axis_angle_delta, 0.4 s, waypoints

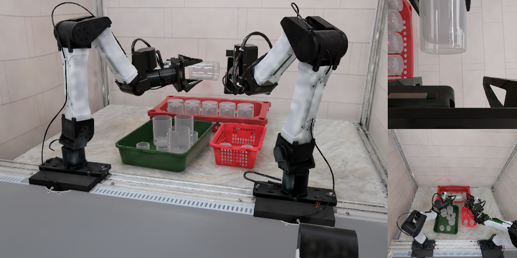R 361 -88 269, 94 33 0, 1 -3 100, 93. L 359 25 259, 55 -83 11, 23 2 -97, 65. Camera -870 -264 489, 92 23 -33, 24 -97 0

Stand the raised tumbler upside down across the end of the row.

right position: 0.1 4.5 -0.6; rotation: 0.31 0.95 0.05 2.1
left position: 0.1 0.1 0.8; rotation: -0.52 -0.83 0.21 2.0; gripper: 5.5
